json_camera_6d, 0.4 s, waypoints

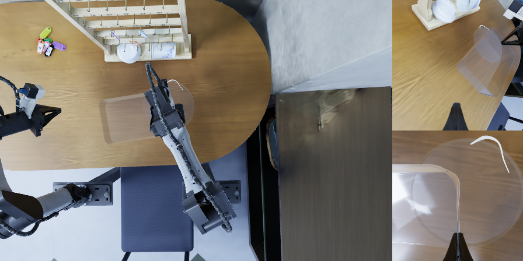R -97 -57 1039, -12 -16 98, 98 -17 9, 3. L -427 -60 949, 67 -31 67, 70 58 -42, 0. Camera 1104, 1 2 -100
{"right": {"position": [-0.097, -0.057, 1.039], "rotation": [-0.152, -0.973, -0.173, 0.981, -0.170, 0.093], "gripper": 0.003}, "left": {"position": [-0.427, -0.060, 0.949], "rotation": [0.258, -0.752, -0.606, 0.699, 0.579, -0.421], "gripper": 0.000}}

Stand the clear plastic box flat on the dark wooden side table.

{"right": {"position": [0.045, -0.006, 1.003], "rotation": [0.212, -0.975, -0.071, 0.972, 0.203, 0.116], "gripper": 0.000}, "left": {"position": [-0.427, -0.060, 0.949], "rotation": [0.258, -0.752, -0.606, 0.699, 0.579, -0.420], "gripper": 0.000}}
